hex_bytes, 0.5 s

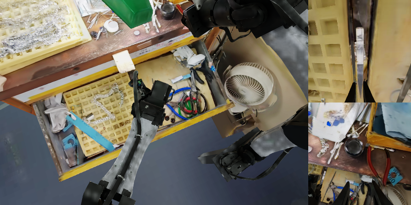R 100 429 374, -31 76 57, 81 -10 57, 33. L -26 732 202, -15 93 34, 93 2 36, 10. Camera 756, 1 95 30, 100 -1 0

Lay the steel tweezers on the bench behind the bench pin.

8008008008008008009FE7FF80580E800800800E5A
